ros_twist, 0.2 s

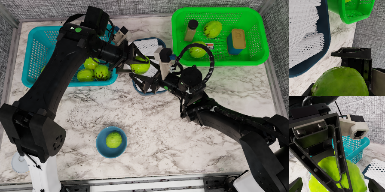R 413 0 179, 57 81 -9, 76 -57 -30, 92. L 418 5 183, -13 -82 -55, 3 -56 83, 60. Camera 143 5 750, 28 -2 -96, -5 -100 0

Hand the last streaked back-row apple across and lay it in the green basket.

right_twist: {linear: {x: 0.001, y: 0.004, z: -0.001}, angular: {x: -0.03, y: 0.02, z: 0.01}}
right_gripper: {position: 0.050}
left_twist: {linear: {x: 0.000, y: 0.000, z: 0.000}, angular: {x: 0.00, y: 0.00, z: 0.00}}
left_gripper: {position: 0.053}
